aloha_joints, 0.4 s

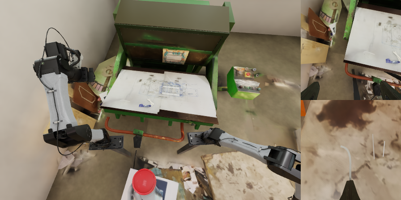R joints -133 139 91 -8 19 27, -423 -679 129, -60 -17 -78, -24 97 -2, 1. L joints 13 77 99 -84 6 11, 277 357 479, 48 0 -88, 1 -100 0, 92. Camera -149 30 1021, 46 -1 -89, -4 -100 -1
[0.232, 1.348, 1.727, -1.460, 0.110, 0.194, 1.00, -2.330, 2.424, 1.593, -0.144, 0.327, 0.477, 0.01]

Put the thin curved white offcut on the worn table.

[0.232, 1.348, 1.727, -1.460, 0.110, 0.194, 1.00, -2.403, 2.896, 2.156, -0.282, 0.412, 0.557, 0.00]
